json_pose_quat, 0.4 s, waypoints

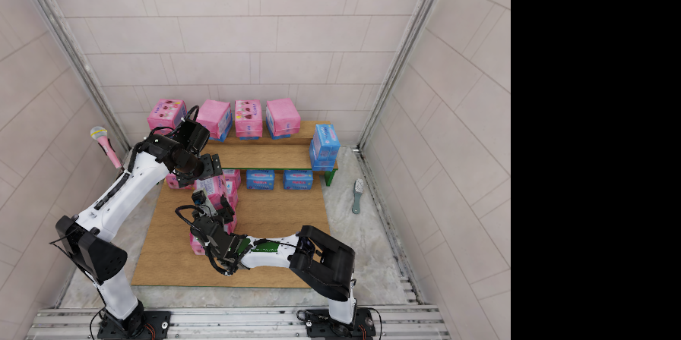R 323 79 198, 98 15 -13, -18 94 -29, 67. L 380 101 250, 42 -16 -89, -17 95 -25, 92. Camera -105 -59 860, 64 0 -77, -1 -100 -1
{"right": {"position": [0.323, 0.079, 0.198], "rotation": [0.656, -0.167, 0.734, -0.047], "gripper": 0.067}, "left": {"position": [0.380, 0.101, 0.250], "rotation": [0.203, -0.112, 0.967, -0.107], "gripper": 0.092}}

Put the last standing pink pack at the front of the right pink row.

{"right": {"gripper": 0.026}, "left": {"position": [0.388, 0.099, 0.235], "rotation": [0.205, -0.112, 0.966, -0.109], "gripper": 0.093}}
